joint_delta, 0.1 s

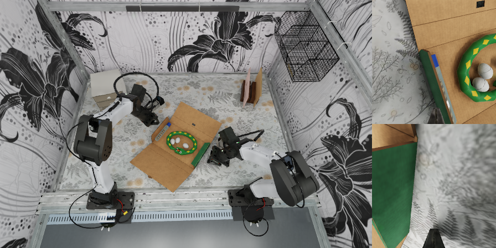R joints 25 77 28 -24 -29 48, 170 -137 13, 2 54 -84, -30 -80 -52, 0. L joints -15 109 78 -46 31 30, 357 118 77, 5 -52 -85, -77 -57 30, 0. Camera -151 1 936, 50 -3 -87, -3 -100 2

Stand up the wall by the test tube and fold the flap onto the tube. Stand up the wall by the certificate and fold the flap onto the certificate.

R503492515550487499500 L500501490496500497500
